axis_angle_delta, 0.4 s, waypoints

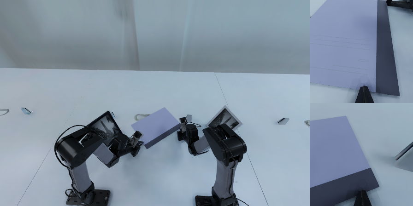R 420 -169 13, 83 24 -51, 30 -95 4, 0. L 300 85 13, 59 -62 -51, -72 -69 2, 0. Camera -105 -30 828, 68 5 -73, 5 -100 -1

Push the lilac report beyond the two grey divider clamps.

right position: 5.3 3.3 -0.6; rotation: 0.54 0.49 0.68 3.5
left position: 2.8 0.4 -0.5; rotation: 0.10 0.00 0.99 7.6
